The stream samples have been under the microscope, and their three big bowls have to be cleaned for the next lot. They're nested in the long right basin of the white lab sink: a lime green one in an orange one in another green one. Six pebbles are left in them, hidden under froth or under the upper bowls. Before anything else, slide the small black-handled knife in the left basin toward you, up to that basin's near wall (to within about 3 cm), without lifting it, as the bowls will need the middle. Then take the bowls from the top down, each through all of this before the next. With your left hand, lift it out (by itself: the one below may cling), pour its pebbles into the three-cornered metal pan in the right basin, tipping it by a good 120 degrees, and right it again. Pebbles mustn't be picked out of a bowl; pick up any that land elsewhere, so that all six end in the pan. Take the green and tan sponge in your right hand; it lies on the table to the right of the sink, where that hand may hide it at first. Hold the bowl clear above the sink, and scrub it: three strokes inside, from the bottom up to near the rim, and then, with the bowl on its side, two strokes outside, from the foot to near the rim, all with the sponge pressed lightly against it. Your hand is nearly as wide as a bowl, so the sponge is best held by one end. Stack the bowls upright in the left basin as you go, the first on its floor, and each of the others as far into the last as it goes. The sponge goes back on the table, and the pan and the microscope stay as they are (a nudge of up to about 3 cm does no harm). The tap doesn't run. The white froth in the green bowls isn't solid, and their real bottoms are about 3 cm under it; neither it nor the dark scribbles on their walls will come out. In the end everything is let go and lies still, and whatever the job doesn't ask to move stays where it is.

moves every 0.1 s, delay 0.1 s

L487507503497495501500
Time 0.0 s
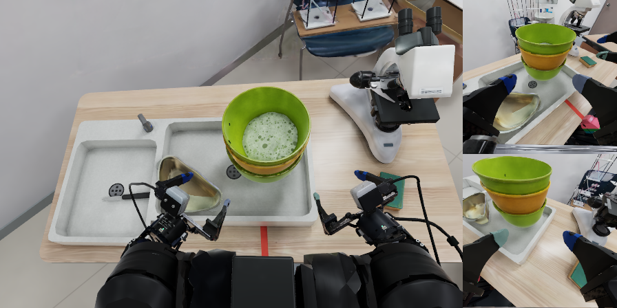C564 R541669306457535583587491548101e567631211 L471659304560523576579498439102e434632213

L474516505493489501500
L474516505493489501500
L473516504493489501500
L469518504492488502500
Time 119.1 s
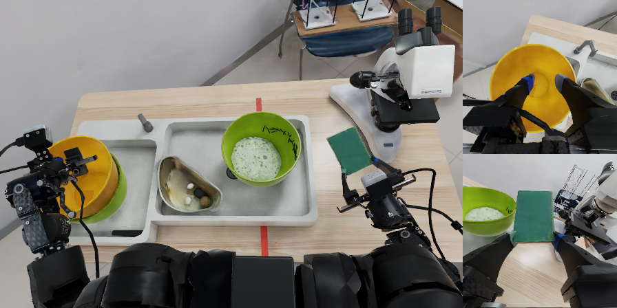C564 R554667318473520594589469532054e583626225 L388654323478572566596504528038e420634242

L528500515501507501500
L536500518502509501500
L523498512502506500500
L523499511502506500500
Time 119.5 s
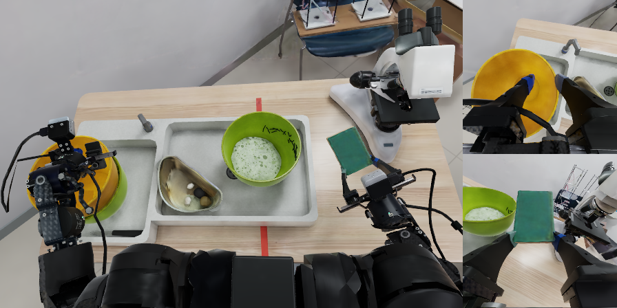C564 R554667318473520594589469532054e583626225 L399655328484571568598504518038e421635243

L529501512502506500500
L537503514502508499500
L524500510502506499500
L522501510502505499500
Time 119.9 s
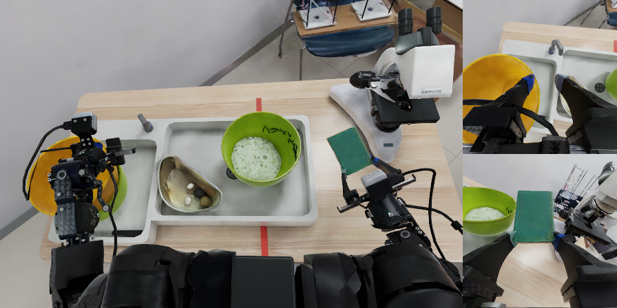C564 R554667318473520594589469532054e583626225 L410657332491571570599503510038e423637245

L529503511503506499500
L537505512503508498500
L523502508502505498500
L522502508502505498500
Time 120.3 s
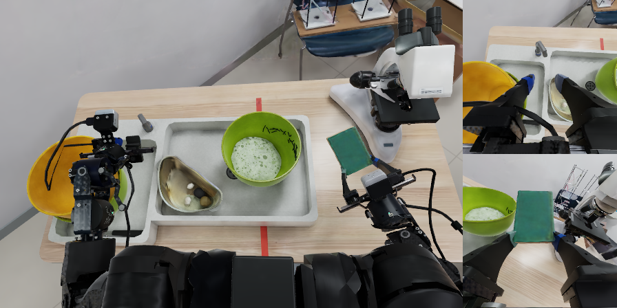C564 R554667318473520594589469532054e583626225 L421660336499570572600500502038e425639247

L529505510502506498500
L536508510502507497500
L524503507502505497500
L523503507502504497500
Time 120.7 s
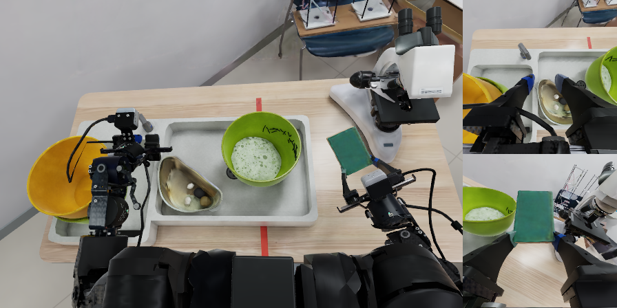C564 R554667318473520594589469532054e583626225 L432663338507568573600497494038e427642249

L529505509503505497500
L536508510502507496500
L522504507502505498500
L521504507502504498500
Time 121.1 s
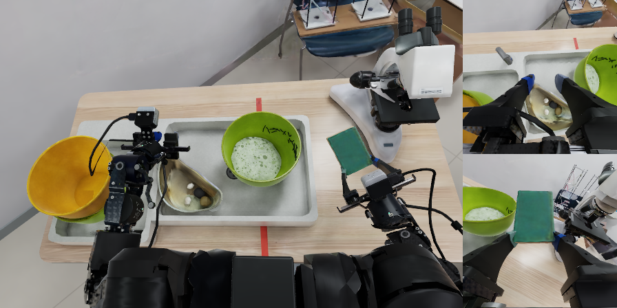C564 R554667318473520594589469532054e583626225 L444665342515566574599493486038e431644251

L527507508502505498500
L536509509501507497500
L523505506501504498500
L522504506502504499500
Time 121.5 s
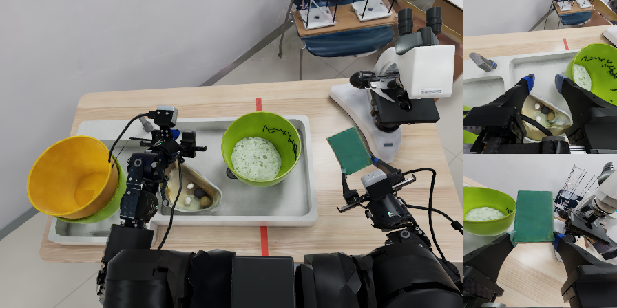C564 R554667318473520594589469532054e583626225 L455668344523564573597490479038e435647254

L528505508502506499500
L534507508501507498500
L522504506501504499500
L517503505501503500500
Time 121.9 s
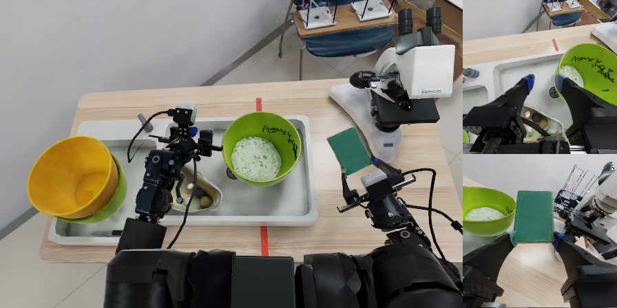C564 R554667318473520594589469532054e583626225 L465671346529563572595489472038e438648257

L516502505502504501500
L517502505501504501500
L513502504501503501500
L510501504
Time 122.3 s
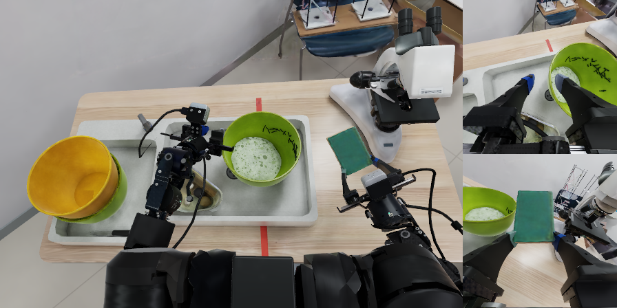C564 R554667318473520594589469532054e583626225 L472672348532562572594490467038e441649259

L508501503501501500500
L507500503501502500500
L506500503
L506500504
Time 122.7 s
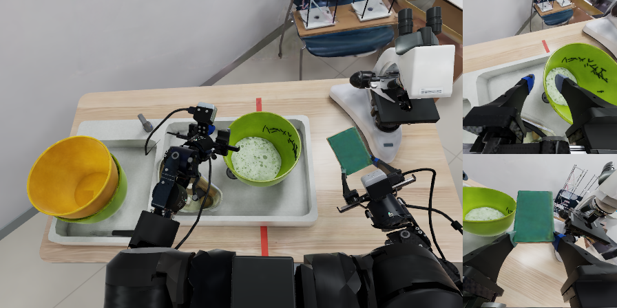C564 R554667318473520594589469532054e583626225 L475673348533562571593491465038e442649261

L506500504501501501500
L503499503
L500499502
L499499502
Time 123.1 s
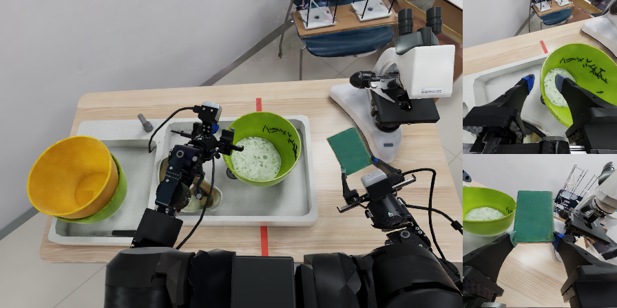C564 R554667318473520594589469532054e583626225 L477673349534562571593492463038e443649262

L499499501
L499499501
L499498501
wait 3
L499509501
L500517500
L500522498
L502514497
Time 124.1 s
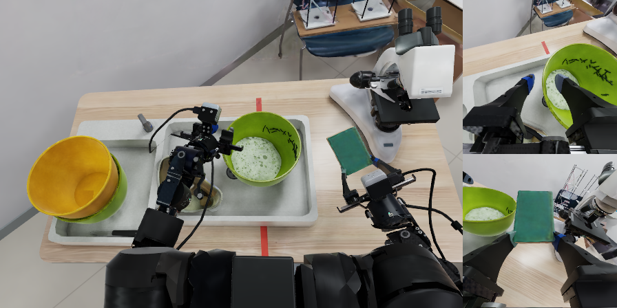C564 R554667318473520594589469532054e583626225 L477676350533560573593492464038e444650261

L501513496
L501512497
L501513497
L501512497
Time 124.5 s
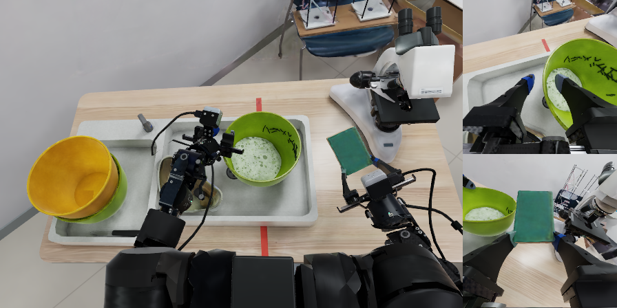C564 R554667318473520594589469532054e583626225 L477680350533561572593492464038e444650261

L501511497
L501511497
L501512496
L501509496
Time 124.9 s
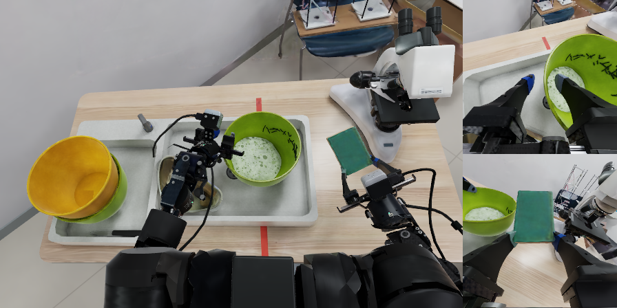C564 R554667318473520594589469532054e583626225 L477683350533560573593493464038e445650261

L501506496
L501503497
L501503498
L501503498
L501503498
L501502498
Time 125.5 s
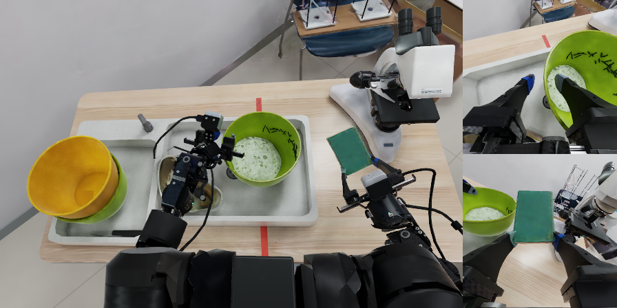C564 R554667318473520594589469532054e583626225 L477684350533561572593492464038e445650261

L501502498
hold
hold
hold
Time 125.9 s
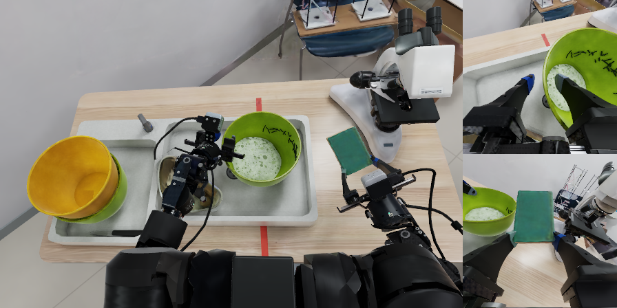C564 R554667318473520594589469532054e583626225 L477685349533561572593492464038e445650261

hold
L500500500501500500462
L500500500501500500462
L500500500500500500476
L499500500500500500495
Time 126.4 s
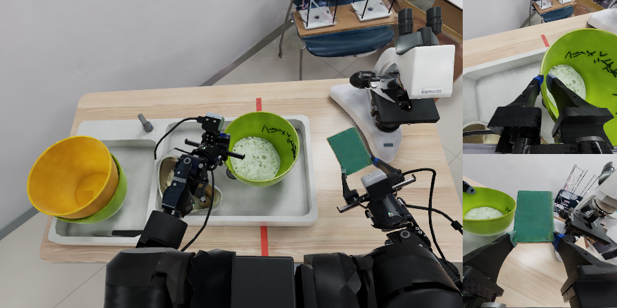C564 R554667318473520594589469532054e583626225 L477684349534560572593492463005e445650260

hold
hold
L500491500
L500483500
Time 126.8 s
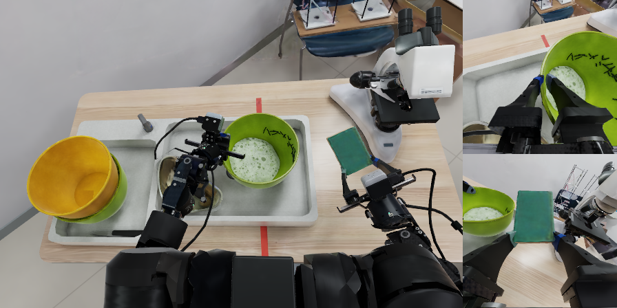C564 R554667318473520594589469532054e583626225 L477684349533561572593492463005e445650260

L500477501
L500472504
L500480504
L501487504502500498496
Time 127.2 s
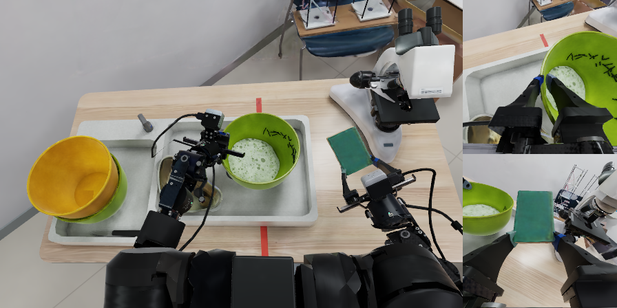C564 R554667318473520594589469532054e583626225 L477679348533563570592492463005e444650260

L500492504
L500492505
L500492505503500499496
L500492505503500499496
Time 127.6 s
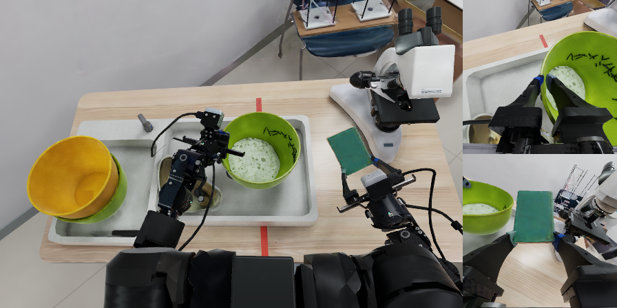C564 R554667318473520594589469532054e583626225 L477678348534563570592492463005e444650261

L501493504
L501496502
hold
hold
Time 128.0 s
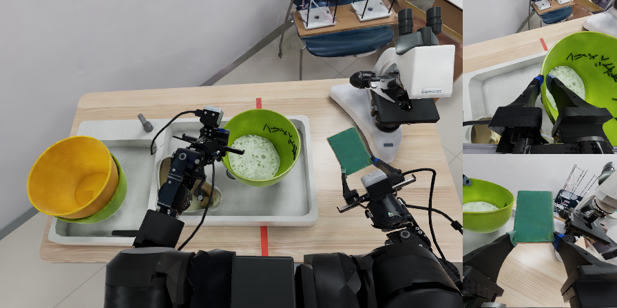C564 R554667318473520594589469532054e583626225 L477677349534562571592492463005e442649261

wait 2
L494484501503503505496
L488469501505506510496
L483467504508508513496
L482474504509509515496
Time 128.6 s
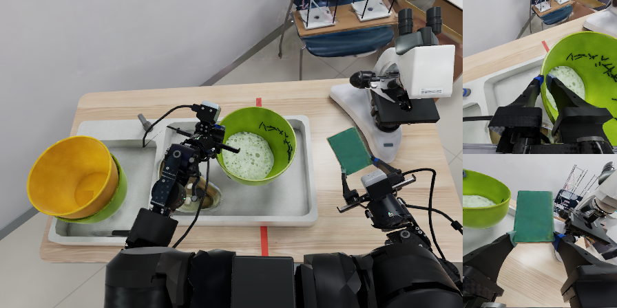C564 R554667318473520594589469532054e583626225 L474668349533560573590504456005e439647262

L479481502508508516496
L479481502507509516496
L480479502507509516496
L479478502508508517496
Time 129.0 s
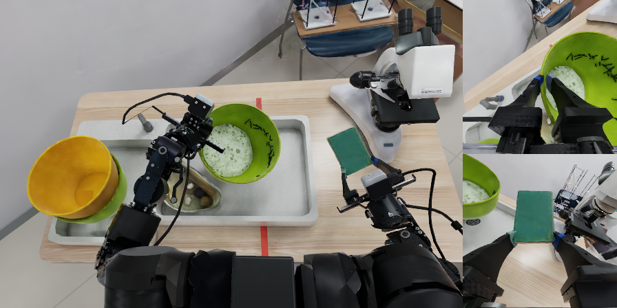C564 R554667318473520594589469532054e583626225 L466659350530559575580527447005e431642262

L479479500508508517496
L479479499507509516496
L478479498507509516496
L477479498507508517496
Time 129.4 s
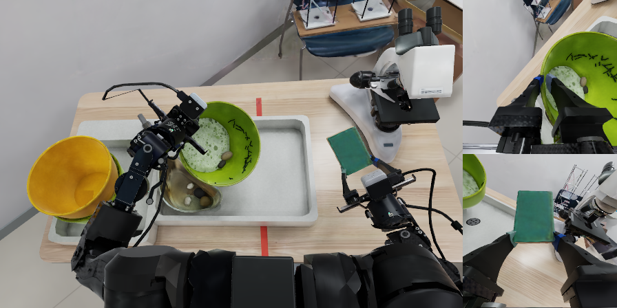C564 R554667318473520594589469532054e583626225 L459651349527558577564549441005e424636261

L475482496507508517496
L474483494506509517496
L473488491505508517496
L474493489503508517496
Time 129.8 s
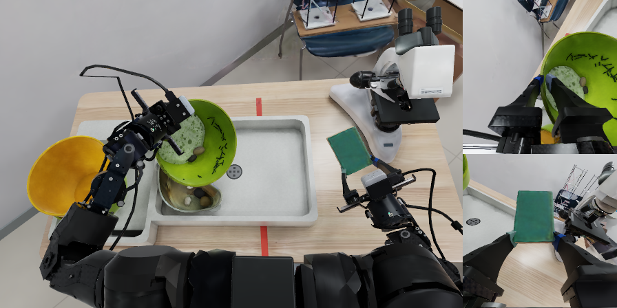C564 R554667318473520594589469532054e583626225 L450643346525556579540568439005e416627257

L482498489502508518496
L487499490502507519496
L496502489503507519496e491479494
L500504489503506519496e492481496
